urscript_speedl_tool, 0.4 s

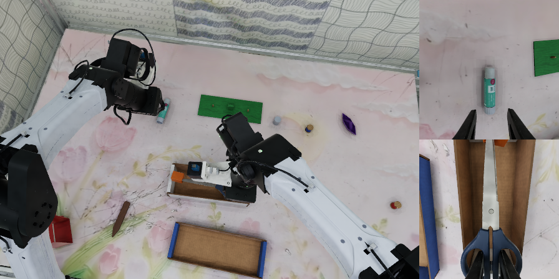R 57 689 148, -20 98 2, 11 1 99, 18. L -141 702 363, 31 91 26, 94 -25 -25, 37. Camera 767, 1 94 35, 100 -1 0

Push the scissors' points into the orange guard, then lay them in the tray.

speedl(in_tool([-0.009, 0.005, 0.045, 0.00, 0.00, 0.00]), a=5) # right
rq_move(222) # right
speedl(in_tool([0.001, -0.001, -0.001, 0.00, 0.00, 0.00]), a=5) # left
rq_move(144) # left
